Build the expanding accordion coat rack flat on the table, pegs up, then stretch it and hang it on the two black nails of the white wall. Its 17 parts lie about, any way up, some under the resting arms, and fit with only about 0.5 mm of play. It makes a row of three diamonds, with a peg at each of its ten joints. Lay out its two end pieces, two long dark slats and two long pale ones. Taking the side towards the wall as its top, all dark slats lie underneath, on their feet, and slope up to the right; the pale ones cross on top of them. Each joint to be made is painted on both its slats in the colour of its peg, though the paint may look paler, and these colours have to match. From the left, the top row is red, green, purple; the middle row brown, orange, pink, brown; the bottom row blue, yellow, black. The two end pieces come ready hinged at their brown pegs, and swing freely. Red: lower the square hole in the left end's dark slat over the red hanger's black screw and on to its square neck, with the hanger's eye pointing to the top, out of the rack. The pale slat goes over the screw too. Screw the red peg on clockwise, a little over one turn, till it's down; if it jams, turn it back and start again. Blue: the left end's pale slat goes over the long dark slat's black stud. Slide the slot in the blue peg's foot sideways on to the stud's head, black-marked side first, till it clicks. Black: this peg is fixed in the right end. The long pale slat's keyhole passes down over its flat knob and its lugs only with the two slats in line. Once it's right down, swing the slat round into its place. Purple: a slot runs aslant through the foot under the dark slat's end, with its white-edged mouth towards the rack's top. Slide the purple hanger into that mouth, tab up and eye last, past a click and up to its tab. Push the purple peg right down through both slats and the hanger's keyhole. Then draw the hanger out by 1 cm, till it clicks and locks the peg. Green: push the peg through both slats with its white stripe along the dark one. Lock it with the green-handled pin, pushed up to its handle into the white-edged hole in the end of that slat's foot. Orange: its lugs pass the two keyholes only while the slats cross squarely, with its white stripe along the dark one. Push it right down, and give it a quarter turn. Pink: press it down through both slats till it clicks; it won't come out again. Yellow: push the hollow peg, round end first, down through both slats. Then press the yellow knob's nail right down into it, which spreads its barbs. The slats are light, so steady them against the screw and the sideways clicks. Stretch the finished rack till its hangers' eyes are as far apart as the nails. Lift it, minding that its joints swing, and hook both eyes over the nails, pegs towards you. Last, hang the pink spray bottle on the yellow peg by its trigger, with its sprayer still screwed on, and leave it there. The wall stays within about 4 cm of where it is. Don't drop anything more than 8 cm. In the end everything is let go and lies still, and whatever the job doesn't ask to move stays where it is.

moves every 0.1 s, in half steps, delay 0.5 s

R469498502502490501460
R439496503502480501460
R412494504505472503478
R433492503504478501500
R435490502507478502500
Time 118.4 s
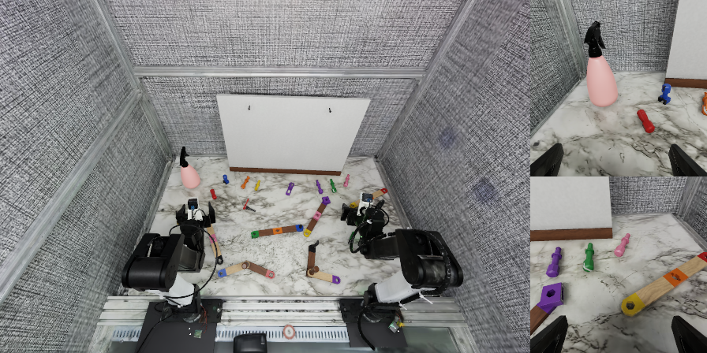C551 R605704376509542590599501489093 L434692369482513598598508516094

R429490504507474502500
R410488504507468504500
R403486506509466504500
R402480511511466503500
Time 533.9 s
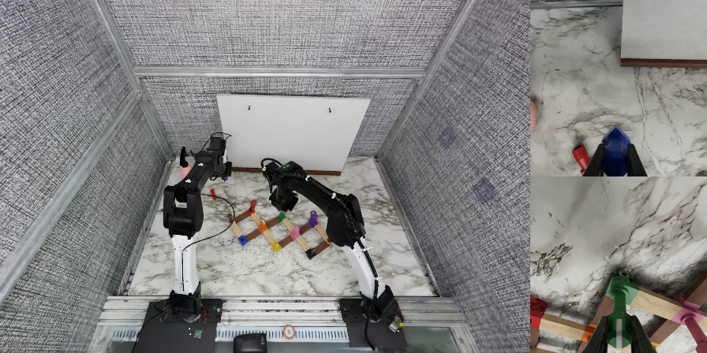C551 R525704367498600495583499444019 L456692413504587549600498495019

R500506500500532500490 L534454415
R500506498500532500490 L532464415504500499490
R500506498500532500490 L531474413
R500506498500532500490 L530480414504498501490
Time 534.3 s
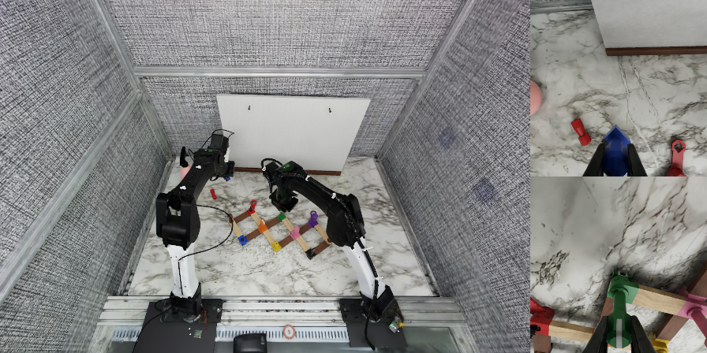C551 R525704366498600495575498434019 L461683403507587548600497491019

R500506498500524500490 L531480420506498500490
R500506498500516500490 L532480422508498500490
R500506498500510500490 L530484422508498500490
R500506498500508500490 L528492425508498500490
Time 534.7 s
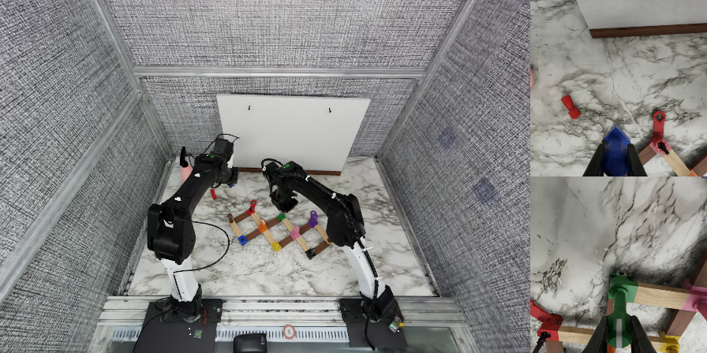C551 R524704366497600496565498424019 L467680389509588546599496488019

R500506498 L529498427508498500490
R500506498 L527504429508496500490
R500506500 L526514433510496499490
R500506500 L525522438510496499490
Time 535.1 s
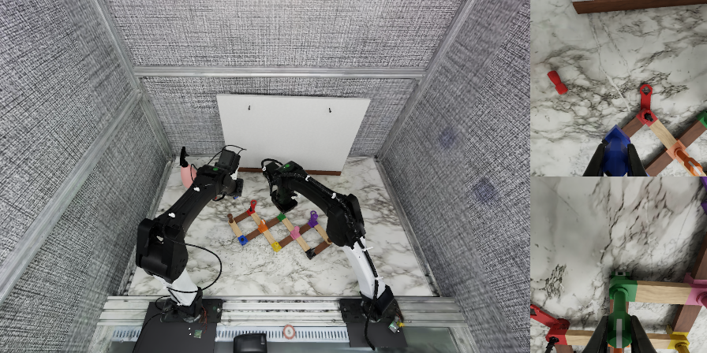C551 R524704366497600496558498419019 L473680375510589545599497485019

R500506500 L524528442512494497490
R500506498 L524532448512494497490
R500506498 L522532455512494497490
R501506498 L518526464514494497490
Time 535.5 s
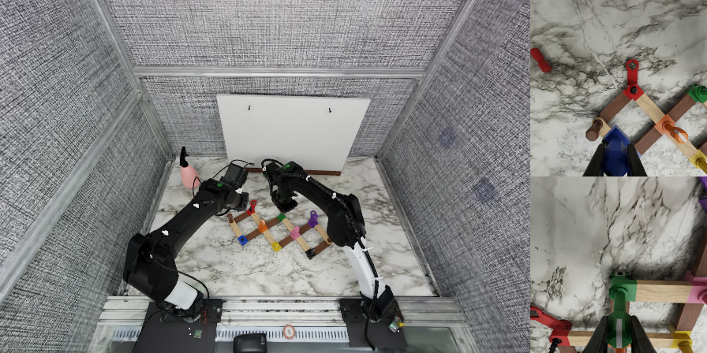C551 R524704366496600496556499417019 L479682361511589544598497481019

R500506498 L514520476513494495490
R501506498 L508504492513492495490
R500506498 L504504501513492495490
R500506498 L503506505514494497490
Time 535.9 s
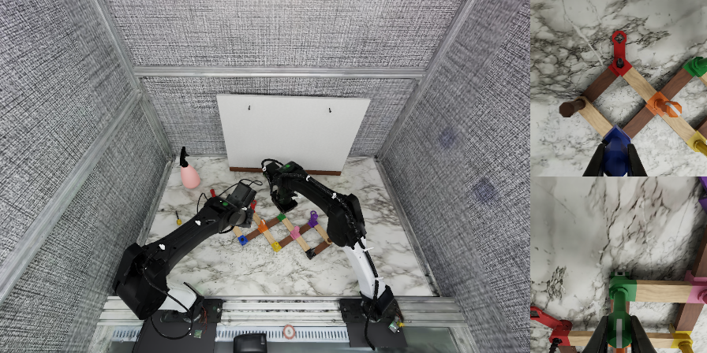C551 R524704366496600496556499417019 L483691349511590543598498479019

R500506498 L502514500510494498490
R500506500 L502510501510496498490
R500506500 L503506503510496498490
R500506498 L503508503510496498490
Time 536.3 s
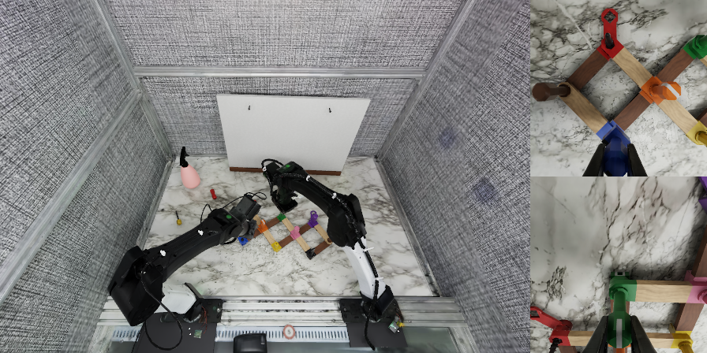C551 R524704366496600496556499417019 L485695345512589544598497479019

R500506500 L502510501510496499490
R500506500 L502510501510496499490
R500506500 L500506502508496500490
R500506500 L501500506508496500490
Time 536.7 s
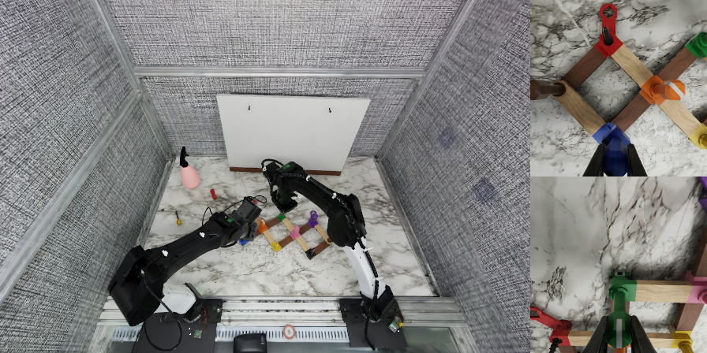C551 R524704366496600496556499417019 L485698344512589544598497480019

R500506500 L500498506508496500490
R500506500 L499498504508496500490
R500506500 L497498503506496500490
R500504500 L497498503506496500490
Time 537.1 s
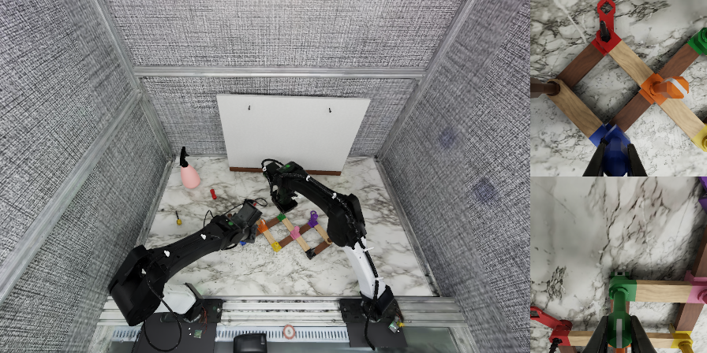C551 R524704366496600496556499417019 L485701344512588545598497479019

R500504500 L497496503506496500490
R500504500 L499496502
R500504500 L500494502
R500504500 L500494502
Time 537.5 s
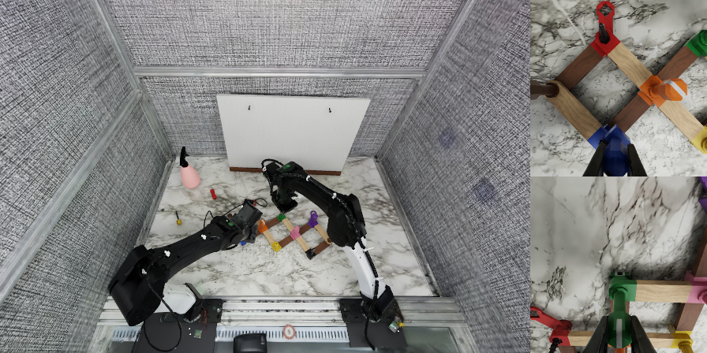C551 R524704366496600496556499417019 L486701344512588546598497480019

R500504500 L500494502
R500504500
R500504500
R500504500
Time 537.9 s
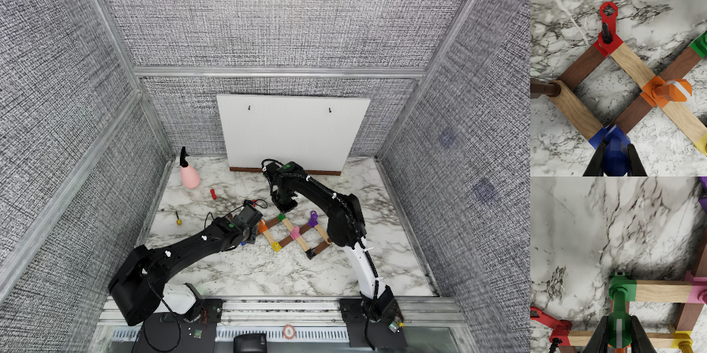C551 R524704366496600496556499417019 L485701344511587548598498481019

R500504500
R500504500 L500506498496502501490
R500504500 L500512498495502503490
R500504500 L500514498495502503490
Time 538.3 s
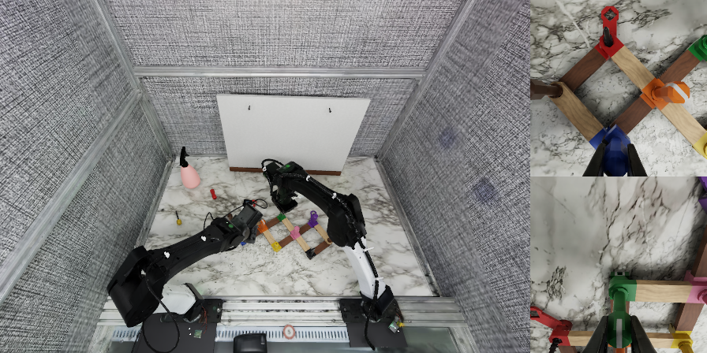C551 R524704366496600496556499417019 L485700344511587549598498481019

R500504500 L500518498493502504490
R500504500 L500522498493502504490
R500504500 L498524499493502504490
R500504500 L498524499493502504490
R500504502 L497522497495502503490
R500504502 L497522497493502504490
R500504500 L497520497495502503490
R500504500 L499518496495502503490
R500504500 L499516496495502503490
R500504500 L497516497495502503490
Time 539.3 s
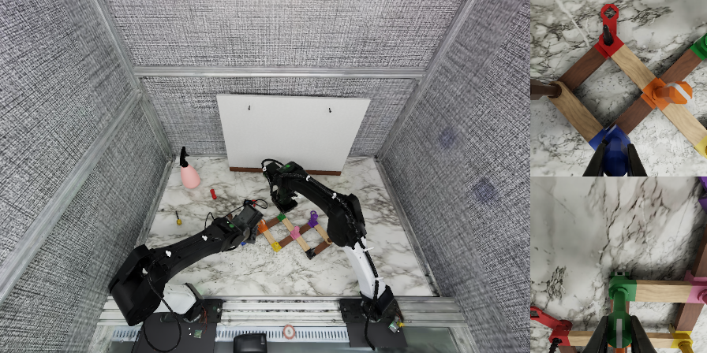C551 R524704366496600496556499417019 L485701345511587548598498481019

R500504500 L497514497495502503490
R500504500 L500510498
R500504500 L500506498
R500504500
